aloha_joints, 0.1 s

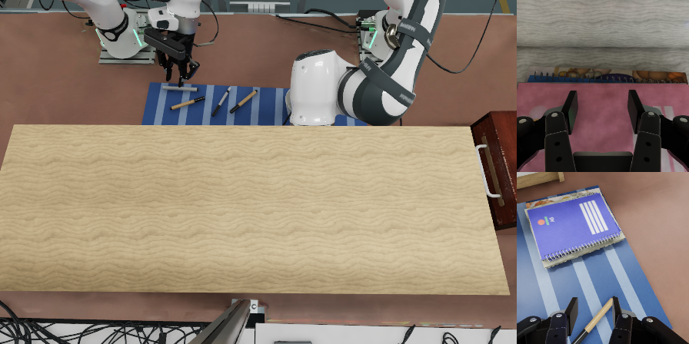R joints 44 -16 15 -153 -33 130 107, 281 -252 191, 38 -31 -87, -45 -89 12, 42. L joints -35 31 6 -85 51 151 -71, 763 132 349, 79 2 -61, 2 -100 -1, 52. Camera 880 27 1034, -32 -1 -95, -1 100 -1
[-0.612, 0.537, 0.109, -1.492, 0.892, 2.643, -1.244, 0.58, 0.774, -0.276, 0.255, -2.678, -0.584, 2.261, 1.866, 0.47]

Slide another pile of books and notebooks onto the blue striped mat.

[-0.518, 0.829, 0.033, -1.074, 0.725, 2.577, -1.016, 0.58, 0.746, -0.074, 0.246, -2.618, -0.441, 2.359, 2.209, 0.45]
